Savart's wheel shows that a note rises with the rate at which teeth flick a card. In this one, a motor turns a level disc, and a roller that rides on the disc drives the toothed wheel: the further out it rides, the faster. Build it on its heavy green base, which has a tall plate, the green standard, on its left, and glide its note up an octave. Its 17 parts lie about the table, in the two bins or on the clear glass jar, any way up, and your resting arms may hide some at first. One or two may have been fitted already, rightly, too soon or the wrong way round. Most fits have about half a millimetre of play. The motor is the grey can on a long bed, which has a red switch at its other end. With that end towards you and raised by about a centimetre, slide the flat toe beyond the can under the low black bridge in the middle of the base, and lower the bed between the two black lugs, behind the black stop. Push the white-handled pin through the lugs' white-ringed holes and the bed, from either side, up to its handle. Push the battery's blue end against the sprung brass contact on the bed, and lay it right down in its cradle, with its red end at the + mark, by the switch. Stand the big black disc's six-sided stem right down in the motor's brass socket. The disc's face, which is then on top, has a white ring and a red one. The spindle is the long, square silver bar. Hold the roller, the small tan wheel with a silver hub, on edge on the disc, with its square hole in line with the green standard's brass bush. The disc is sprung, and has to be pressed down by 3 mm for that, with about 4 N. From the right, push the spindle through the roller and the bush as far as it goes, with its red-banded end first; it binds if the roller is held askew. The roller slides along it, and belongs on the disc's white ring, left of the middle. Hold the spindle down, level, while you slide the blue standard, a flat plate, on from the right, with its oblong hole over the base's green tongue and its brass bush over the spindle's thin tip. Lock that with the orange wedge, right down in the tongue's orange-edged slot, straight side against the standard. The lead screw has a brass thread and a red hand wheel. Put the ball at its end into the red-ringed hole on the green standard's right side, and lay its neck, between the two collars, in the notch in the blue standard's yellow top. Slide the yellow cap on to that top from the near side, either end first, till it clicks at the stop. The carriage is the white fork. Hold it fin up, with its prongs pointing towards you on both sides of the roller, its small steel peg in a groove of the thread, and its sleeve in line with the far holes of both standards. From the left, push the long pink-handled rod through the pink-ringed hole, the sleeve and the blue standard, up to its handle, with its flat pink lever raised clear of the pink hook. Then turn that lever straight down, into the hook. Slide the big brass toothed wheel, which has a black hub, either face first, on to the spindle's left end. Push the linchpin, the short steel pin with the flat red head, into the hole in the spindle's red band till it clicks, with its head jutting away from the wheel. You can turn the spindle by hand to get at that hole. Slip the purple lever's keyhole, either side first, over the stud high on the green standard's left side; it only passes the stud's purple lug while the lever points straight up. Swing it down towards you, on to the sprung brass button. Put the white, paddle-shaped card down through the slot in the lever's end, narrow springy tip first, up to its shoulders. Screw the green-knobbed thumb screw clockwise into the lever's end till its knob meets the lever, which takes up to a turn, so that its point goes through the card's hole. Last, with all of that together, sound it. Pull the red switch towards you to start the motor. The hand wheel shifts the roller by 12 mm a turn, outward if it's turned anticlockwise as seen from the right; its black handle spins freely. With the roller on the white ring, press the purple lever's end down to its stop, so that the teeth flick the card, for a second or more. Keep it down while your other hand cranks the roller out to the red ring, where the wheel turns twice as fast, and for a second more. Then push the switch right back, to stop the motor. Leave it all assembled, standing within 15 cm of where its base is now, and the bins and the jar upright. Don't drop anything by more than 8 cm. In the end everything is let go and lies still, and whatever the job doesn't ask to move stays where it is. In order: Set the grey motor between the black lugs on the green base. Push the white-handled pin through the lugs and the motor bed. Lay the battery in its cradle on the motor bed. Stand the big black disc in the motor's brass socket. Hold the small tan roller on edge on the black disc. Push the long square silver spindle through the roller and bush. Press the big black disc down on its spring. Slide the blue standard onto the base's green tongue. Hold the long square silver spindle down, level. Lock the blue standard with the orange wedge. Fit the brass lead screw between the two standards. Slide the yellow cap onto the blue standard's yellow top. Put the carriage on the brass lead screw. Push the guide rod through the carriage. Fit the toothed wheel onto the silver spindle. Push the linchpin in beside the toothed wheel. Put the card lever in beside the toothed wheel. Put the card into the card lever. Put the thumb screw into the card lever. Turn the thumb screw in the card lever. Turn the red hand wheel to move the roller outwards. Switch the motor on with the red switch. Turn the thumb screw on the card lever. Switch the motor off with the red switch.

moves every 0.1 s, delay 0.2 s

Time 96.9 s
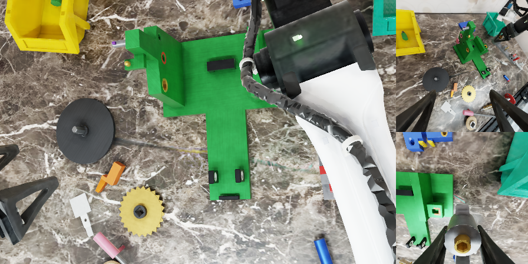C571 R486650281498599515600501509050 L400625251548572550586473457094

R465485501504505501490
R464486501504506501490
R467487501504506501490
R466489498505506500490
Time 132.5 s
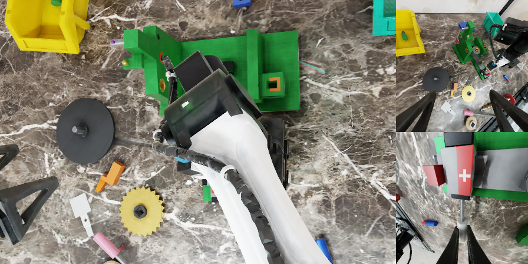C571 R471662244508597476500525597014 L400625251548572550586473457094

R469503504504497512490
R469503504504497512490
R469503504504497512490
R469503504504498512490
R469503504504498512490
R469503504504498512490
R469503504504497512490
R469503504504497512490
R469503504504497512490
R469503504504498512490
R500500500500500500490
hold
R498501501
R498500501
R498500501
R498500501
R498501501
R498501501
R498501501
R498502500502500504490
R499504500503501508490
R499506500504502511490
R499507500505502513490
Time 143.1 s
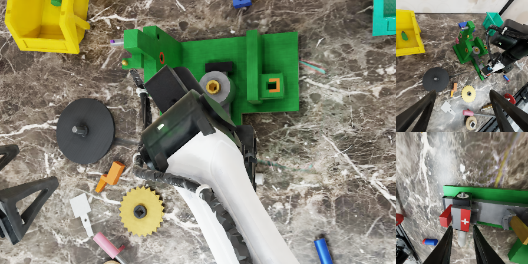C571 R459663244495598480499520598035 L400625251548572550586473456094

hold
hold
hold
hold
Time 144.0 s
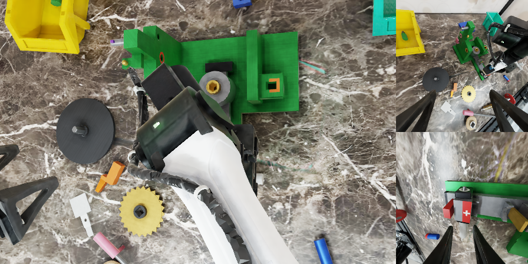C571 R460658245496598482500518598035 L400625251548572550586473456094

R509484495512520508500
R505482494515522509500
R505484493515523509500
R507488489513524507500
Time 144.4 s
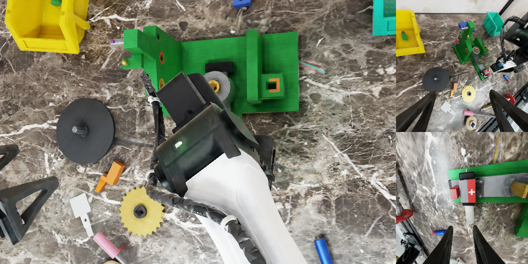C571 R467656239493599487516514598035 L400625251548572550586473456094

R510491487512525506500
R512494483510526505500
R512496481509526504500
R513497481508526504500
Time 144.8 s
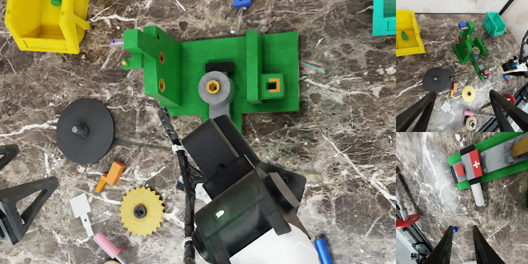C571 R473654233490599497535507593035 L400625251548572550586473456094

R514499482507526504500
R514501483506527504500
R513501486506526504500
R506500494506520504500
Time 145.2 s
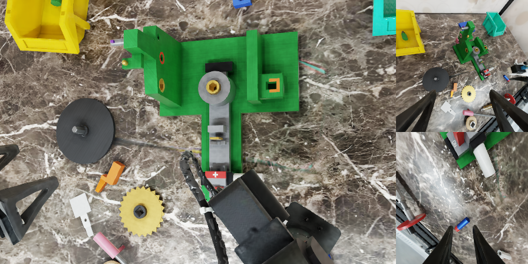C571 R480655223491600503557503582035 L400625251548572550586473456094

R504500497506518505500
R503500498506518505500
R503501497505516505500
R502499499506516505500
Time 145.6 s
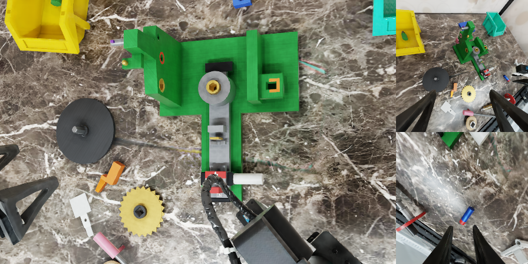C571 R485657217492599506572502569035 L400625251548572550586473456094

R500499502506515506500
R499499502506514506500
R498498503506512506500
R498498505506515507500
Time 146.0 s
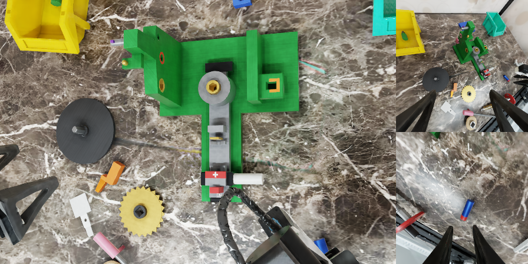C571 R488658214491599509582502557035 L400625251548572550586473456094

R498499505507518508500
R497498506507515508500
R495496509508516510500
R493494512508518512500
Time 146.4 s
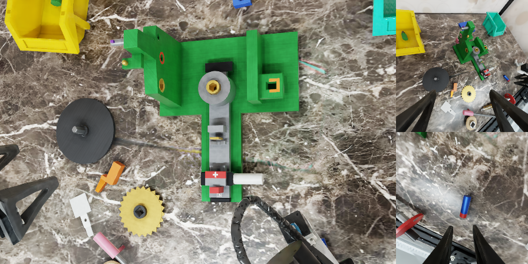C571 R490659212490599512589504545035 L400625251548572550586473456094

R492494512508514510500
R492494512506509507500
R492494512506505505500
R493495511505503504500
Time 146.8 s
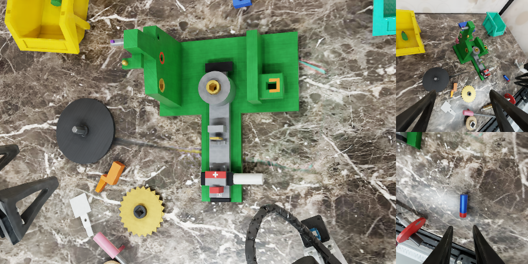C571 R491659212485597518594509532035 L400625251548572550586473456094

R493496511505502504500
R493496510505502503500
R494496509505501503500
R496497506503501502500
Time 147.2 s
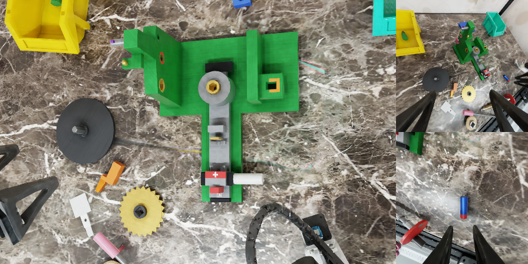C571 R490658213484597520595510530035 L400625251548572550586473456094

R498498503
hold
hold
hold
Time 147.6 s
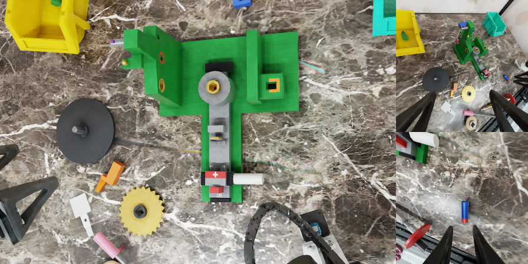C571 R489658215483596523595510529035 L400625251548572550586473456094

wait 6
R502504503
R503508506499501498500
R501512506
R498515506
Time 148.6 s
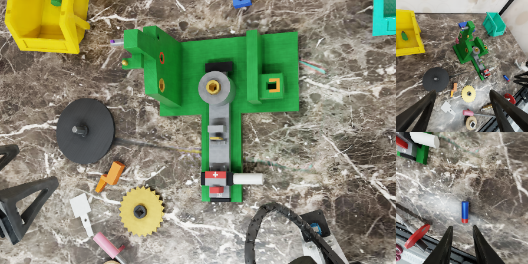C571 R490658215483596523595510528035 L400625251548572550586473456094

R497516506
R496513507
R495510507
R495509507
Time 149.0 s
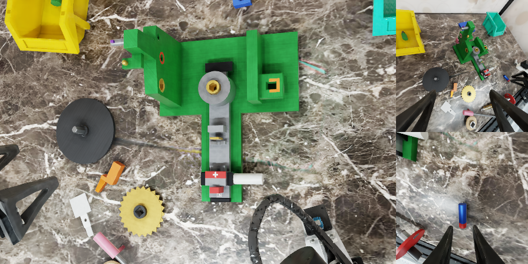C571 R490663215485597521596509528035 L400625251548572550586473456094

R496509507
R496510506
R497509505
R497506505
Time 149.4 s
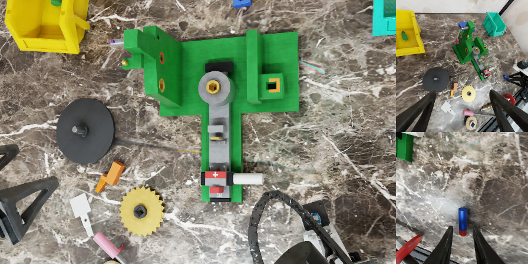C571 R489665216484596521596510528035 L400625251548572550586473456094

R498503504
R498501503
R499502502
R500502502
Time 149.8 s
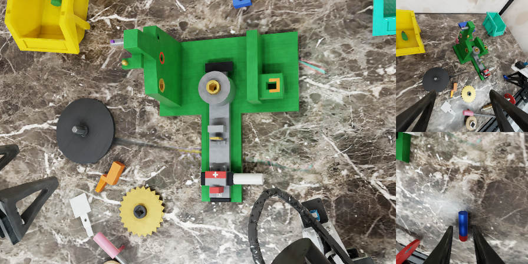C571 R488667217484596522596510528035 L400625251548572550586473456094

R500502502
R500502501
hold
hold
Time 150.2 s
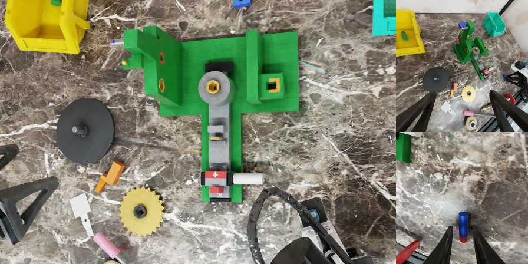C571 R488667217484596522595510528035 L400625251548572550586473456094

R500500501500500500464
R500500500500500500464
R500500500500500500484
R500499500500500501486
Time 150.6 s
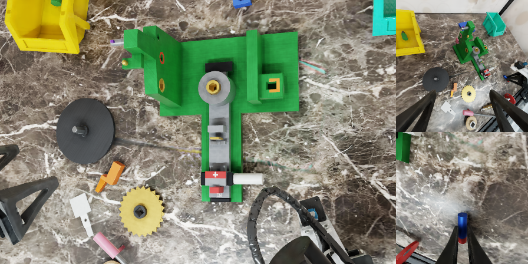C571 R488667218484596522595509529015 L400625251548572550586473456094

R500499500500500501486
R500499500500500500486
hold
hold
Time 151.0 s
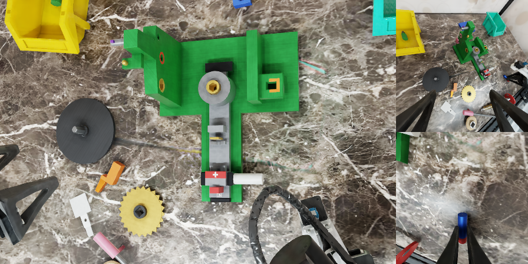C571 R488667218484596522595509529015 L400625251548572550586473456094

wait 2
R500491499
R500482500
R500474500
R498467502
R491473505496502497490
R485481506490504491490
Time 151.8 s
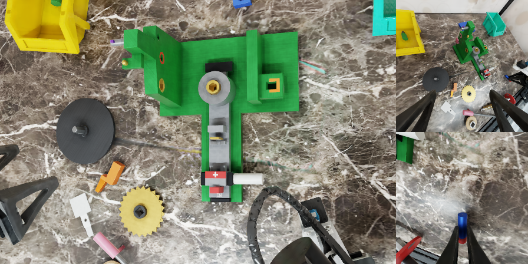C571 R488662218484596522595509529015 L400625251548572550586473456094

R477486513487508490490
R473487518487511491490
R478487517490512493490
R477486519492512495490
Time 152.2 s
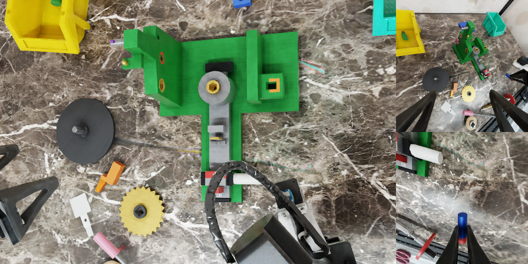C571 R481657223492599513597505524015 L400625251548572550586473456094

R476488519493512496490
R476489519494512496490
R474490521495511496490
R473490522495510497490
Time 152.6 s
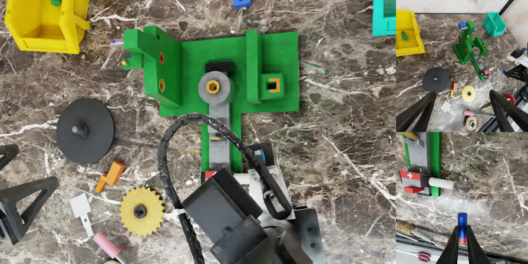C571 R472653233495600508599504513015 L400625251548572550586473456094

R475491520495509497490
R474493521495509496490
R473494520495508495490
R474495519495507495490
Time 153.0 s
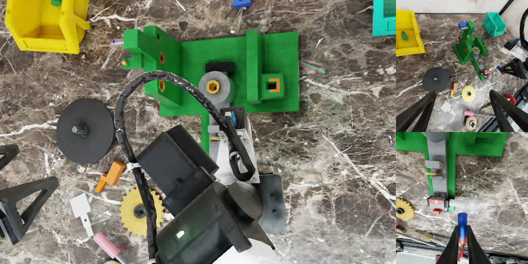C571 R464650242496600507600503506015 L400625251548572550586473456094

R477499512489504494490
R481502507483502492490
R485508503485501493490
R492513499487501494490
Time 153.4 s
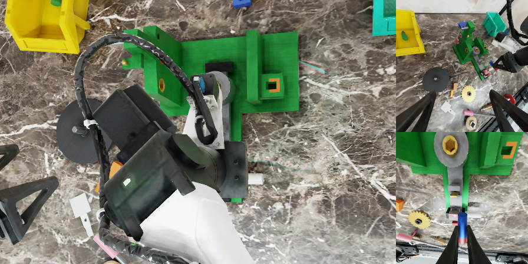C571 R454648252499600504600501501015 L400625251548572550586473456094

R499514493490501495490
R500507495493501496490
R499508496496501498490
R500510496496501498490
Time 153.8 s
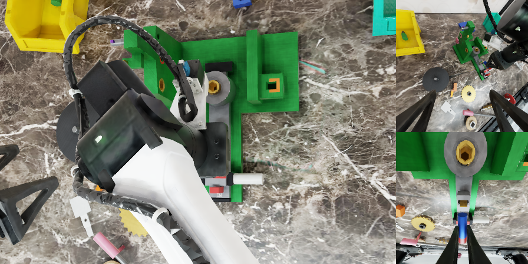C571 R450652255502600495600498501015 L400625251548572550586473456094

R501513496496501498490
R501515496496501498490
R501518496496501498490
R500520495496501498490
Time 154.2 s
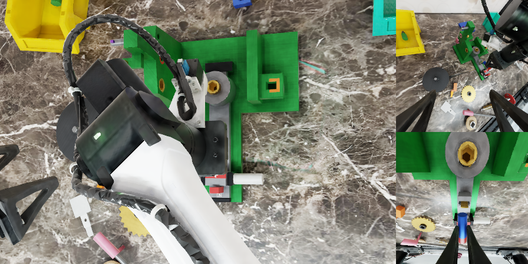C571 R449652255502600495600498501015 L400625251548572550586473456094

R500518496496501498490
R500514496497501498490
R501511496497501498490
R501510496497501498490
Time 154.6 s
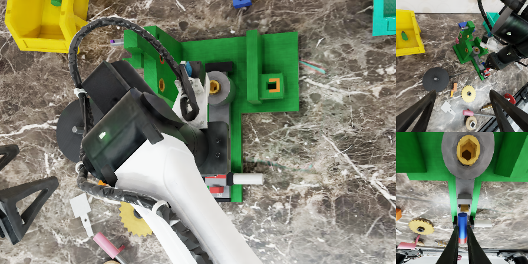C571 R449655255503600494600497501015 L400625251548572550586473456094

R502509496496501498490
R502509496496501498490
R502507496497501498490
R501505496497501499490
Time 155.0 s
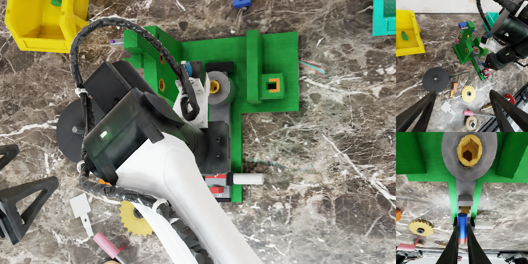C571 R449656255503600494600497501015 L400625251548572550586473456094

R502501497
R502500497
R501500498
hold
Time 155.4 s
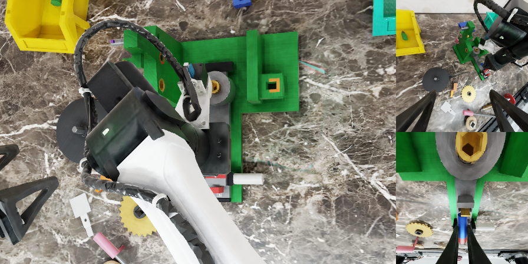C571 R449657254503600492600497501015 L400625251548572550586473456094

hold
hold
hold
hold
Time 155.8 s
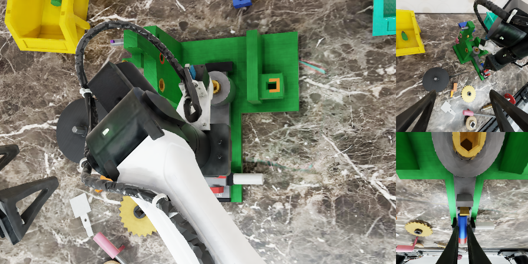C571 R450658254504599491600496501015 L400625251548572550586473456094

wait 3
R501501502502500499490
R503502503
R503502505
R502501507
R500500509
R500500511
R500498513
R501497513
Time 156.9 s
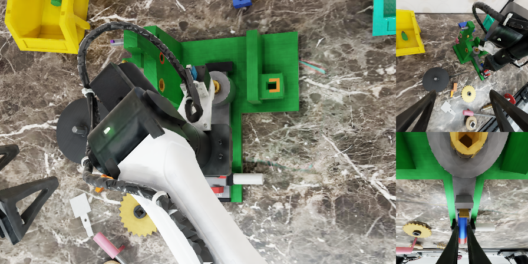C571 R450659254504599490600496501015 L400625251548572550586473456094

R500497513503499501490
R500497511503498501490
R500497510504498501490
R500497510504499501490
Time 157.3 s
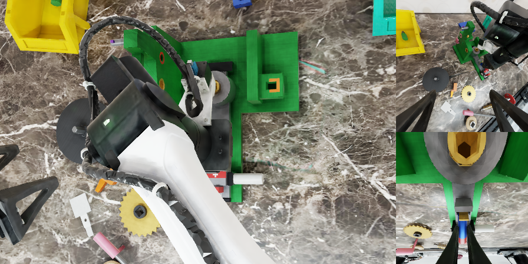C571 R450659255505599489600495500015 L400625251548572550586473456094

R499497510504499501490
R499497510504499501490
R499497510504499501490
R499497509504499501490
R499497509504500501490
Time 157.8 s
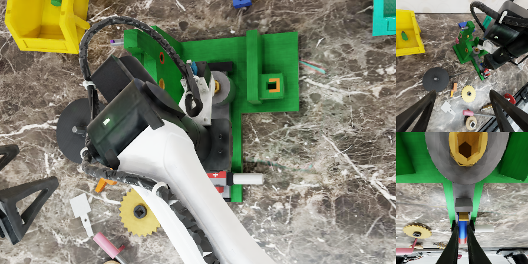C571 R450659255505599489600495501015 L400625251548572550586473456094

R500498508503500501490
R500498507503500500490
R500499505
R500499504
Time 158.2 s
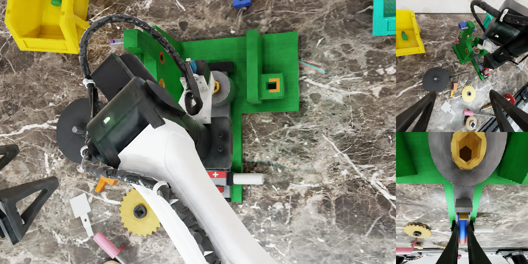C571 R450658256505599489600495502015 L400625251548572550586473456094

R500500503
R500500503
R500500502
hold
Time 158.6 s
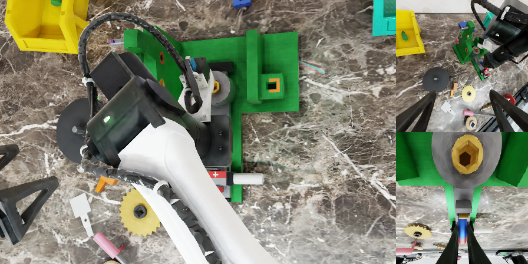C571 R450658256505599490600495502015 L400625251548572550586473456094

R500502502509501501490
R499504501517501501490
R499505502522501501490
R498503502524501501490
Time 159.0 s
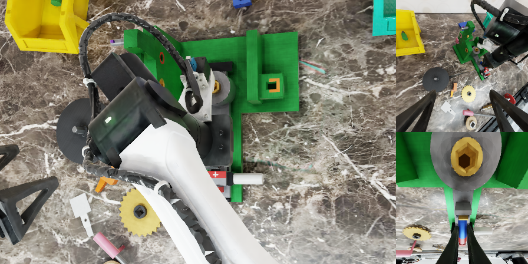C571 R450660257505600495600495502015 L400625251548572550586473456094

R498504503523502502490
R498506503522502502490
R498505503516502502490
R498504504510503501490
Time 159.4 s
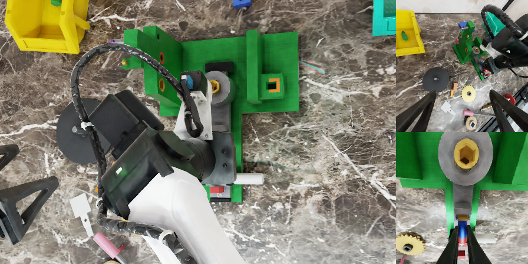C571 R450661255505598518600495502015 L400625251548572550586473456094

R498503504505503501490
R498503503504502501490
R499503501
R499503500
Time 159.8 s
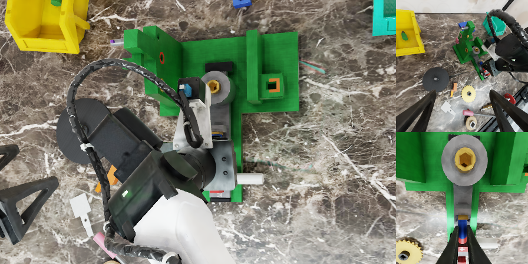C571 R450661256505597524600494501015 L400625251548572550586473456094

R499503500
R499503500
R499503500
R499503500
